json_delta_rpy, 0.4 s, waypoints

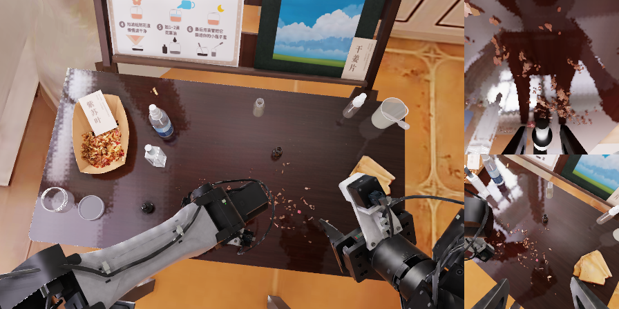R 248 -217 208, 53 43 -73, 62 -78 -1, 66. L 212 43 15, 4 32 -94, -99 13 0, 36. Camera 179 -53 760, 24 3 -97, 14 -99 0

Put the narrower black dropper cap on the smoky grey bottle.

{"right": {"position": {"x": 0.0, "y": 0.0, "z": -0.2}, "rotation": {"roll": 0.0, "pitch": 0.0, "yaw": 0.1}, "grip": 0.73}, "left": {"position": {"x": 0.0, "y": 2.0, "z": 1.0}, "rotation": {"roll": 0.7, "pitch": -0.1, "yaw": -0.1}, "grip": 0.16}}
